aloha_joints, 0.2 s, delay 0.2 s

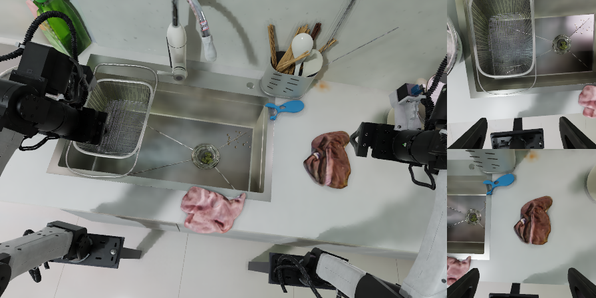R joints -13 77 98 -84 -7 -12, 275 -355 304, 46 2 -89, 1 -100 -2, 94. L joints -8 73 85 -83 0 -3, 246 275 248, 31 -4 -95, -9 -100 2, 76. Camera -1 5 819, 38 -5 -92, 9 -99 10
[-0.138, 1.277, 1.476, -1.449, 0.000, -0.059, 0.81, -0.234, 1.348, 1.713, -1.469, -0.126, -0.207, 1.00]

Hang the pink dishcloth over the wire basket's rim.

[-0.415, 1.276, 1.340, -1.407, -0.083, -0.367, 0.68, -0.234, 1.348, 1.713, -1.469, -0.126, -0.207, 1.00]
